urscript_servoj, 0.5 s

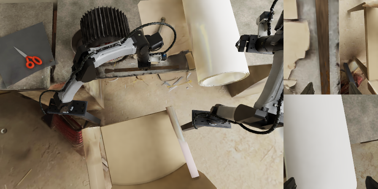R joints -13 76 98 -84 -7 -12, 272 -443 307, 49 1 -87, 1 -100 0, 93. L joints -58 134 125 -73 3 24, 252 -15 78, 2 -13 -99, -99 -15 0, 47. Camera -159 -24 947, 27 2 -96, 8 -100 0
servoj([-0.2303, 1.3251, 1.7113, -1.4574, -0.1217, -0.2170]) # right
rq_move(0) # right
servoj([-1.0066, 2.3473, 2.1746, -1.2784, 0.0567, 0.4145]) # left
rq_move(126) # left

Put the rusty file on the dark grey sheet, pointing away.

servoj([-0.9869, 2.4185, 2.1654, -1.2206, 0.0414, 0.4346]) # left
